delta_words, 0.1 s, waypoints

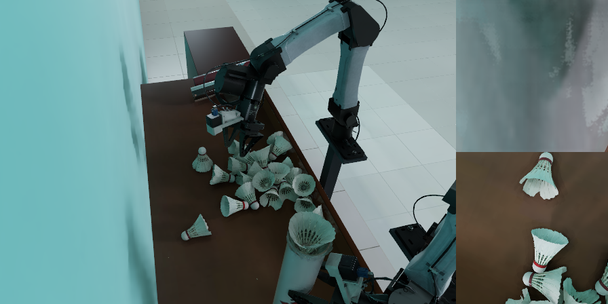R 20 623 697, -26 89 -38, -58 17 80, 66. L 139 622 317, -87 6 49, 50 2 87, 66. Camera 875, 0 68 74, 100 0 0

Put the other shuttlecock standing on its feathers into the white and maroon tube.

R left 28 down 13 away 41 tipaway 5 cw 1 tipright 3 close 6 L left 1 down 3 near 4 tipaway 1 ccw 2 tipright 1 close 6
